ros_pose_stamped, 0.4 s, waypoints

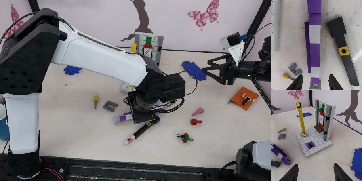R 318 -234 193, 52 79 -31, 84 -55 0, 58. L 199 6 62, 40 14 -91, -85 -32 -42, 45. Camera -193 5 543, 72 2 -69, 5 -100 3
right_pose: {position: {x: 0.3175, y: -0.2337, z: 0.1927}, orientation: {x: -0.714, y: -0.383, z: -0.515, w: 0.279}}
right_gripper: {position: 0.0580}
left_pose: {position: {x: 0.1994, y: 0.0056, z: 0.0620}, orientation: {x: -0.803, y: 0.555, z: -0.128, w: 0.176}}
left_gripper: {position: 0.0446}

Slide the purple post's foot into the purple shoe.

right_pose: {position: {x: 0.3174, y: -0.2335, z: 0.1928}, orientation: {x: -0.713, y: -0.384, z: -0.516, w: 0.280}}
right_gripper: {position: 0.0587}
left_pose: {position: {x: 0.2126, y: 0.0174, z: 0.0281}, orientation: {x: -0.802, y: 0.559, z: -0.116, w: 0.174}}
left_gripper: {position: 0.0457}
